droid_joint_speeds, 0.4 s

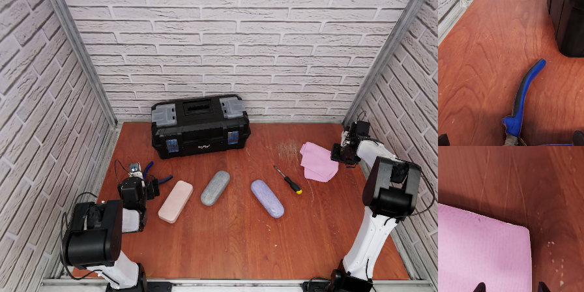R joints -17 122 91 -31 -2 0, 501 -450 51, 46 -10 -88, -28 -96 -4, 38. L joints 6 92 21 43 -8 0, 375 364 56, 85 22 -48, 22 -97 -6, 92. Camera -117 66 887, 63 -1 -78, 0 -100 1

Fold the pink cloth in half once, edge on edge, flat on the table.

[0.00, 0.06, -0.03, 0.08, 0.00, 0.01, 0.59, 0.00, 0.00, 0.00, 0.00, 0.00, 0.00, 0.00]
